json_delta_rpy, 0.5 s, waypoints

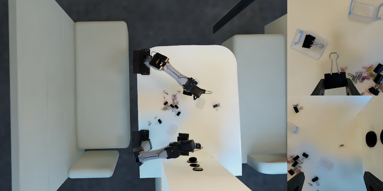R 269 -256 306, 47 -1 -88, 0 -100 2, 92. L 317 102 119, 21 -8 -97, -22 -97 3, 33. Camera -43 46 2005, 2 0 -100, 100 1 2

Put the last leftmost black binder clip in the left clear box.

{"right": {"position": {"x": 0.1, "y": 0.0, "z": 0.2}}, "left": {"position": {"x": 46.2, "y": 23.4, "z": 8.6}, "rotation": {"roll": 0.6, "pitch": 2.4, "yaw": 53.4}, "grip": 0.25}}
